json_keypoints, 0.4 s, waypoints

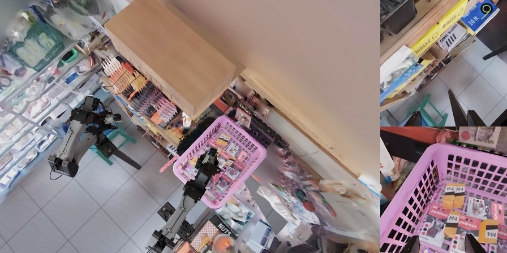R 350 -212 211, 77 31 -55, 38 -92 1, 44. L 130 278 116, 42 -38 -82, -67 -74 -1, 43. Camera 120 -297 1501, 20 19 -96, 70 -71 0
{"right": {"points": [257.5, -249.8, 277.2, 337.9, -182.3, 210.8, 362.4, -241.7, 211.3]}, "left": {"points": [78.9, 322.8, 215.2, 108.5, 254.2, 116.1, 150.9, 301.3, 116.5]}}

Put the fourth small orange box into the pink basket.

{"right": {"points": [250.6, -252.5, 269.4, 328.1, -182.0, 202.3, 354.6, -241.9, 202.0]}, "left": {"points": [78.3, 322.4, 214.9, 108.1, 253.7, 115.9, 150.8, 300.7, 116.4]}}
